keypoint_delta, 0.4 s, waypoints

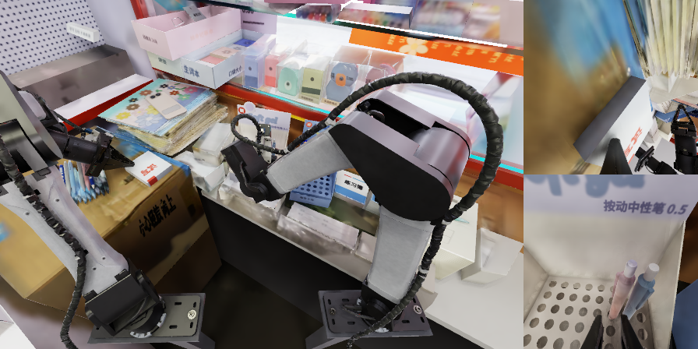R 17 454 470, 17 43 89, 98 -2 -18, 18. L -366 447 440, 63 71 32, 62 -71 35, 0. Camera 605, 1 74 67, 100 -1 0

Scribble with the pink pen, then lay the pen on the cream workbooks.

R500514524520504496510502495 L497512500495510490493508489
